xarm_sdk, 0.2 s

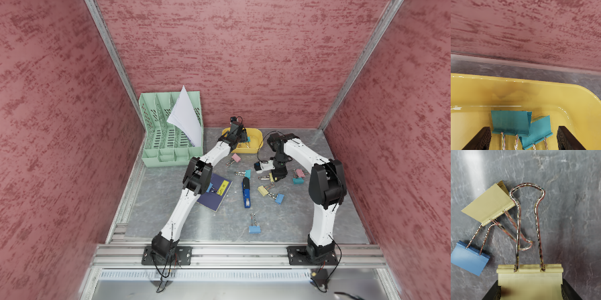R 343 -190 73, -12 0 -99, 99 1 -12, 48. L 628 -28 76, 78 -31 -54, -11 -92 36, 61. Camera -118 71 886, 61 -1 -79, 0 -100 1
right.set_servo_cartesian([343.0, -189.6, 72.7, -173.3, 0.1, 90.4])
right.set_gripper_position(444)
left.set_servo_cartesian([627.8, -28.1, 75.8, 146.0, -49.4, 20.1])
left.set_gripper_position(564)

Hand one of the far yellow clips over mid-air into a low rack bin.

right.set_servo_cartesian([342.8, -189.7, 69.6, -173.0, 0.2, 90.4])
right.set_gripper_position(326)
left.set_servo_cartesian([628.4, -27.4, 115.6, 142.1, -51.7, 24.4])
left.set_gripper_position(563)
